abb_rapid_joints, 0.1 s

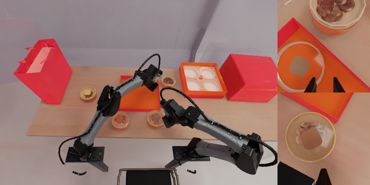R joints 47 58 42 -52 8 16, 170 -163 113, 37 18 -91, 48 -88 2, 0. L joints -43 143 128 -43 4 4, 441 -111 70, 34 -41 -85, -74 -67 2, 27. Camera -177 27 909, 56 -3 -83, -1 -100 3
T_ROB_R: MoveAbsJ [47.1,57.7,42.5,-52.2,8.3,16.4], vmax, fine, tool0;
T_ROB_R: g_MoveTo 0.0;
T_ROB_L: MoveAbsJ [-42.5,142.6,127.9,-43.3,3.9,3.7], vmax, fine, tool0;
T_ROB_L: g_MoveTo 27.2;

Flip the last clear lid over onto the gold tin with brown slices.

T_ROB_R: g_MoveTo 0.5;
T_ROB_L: MoveAbsJ [-42.5,146.5,130.4,-43.4,3.8,5.0], vmax, fine, tool0;
T_ROB_L: g_MoveTo 28.3;
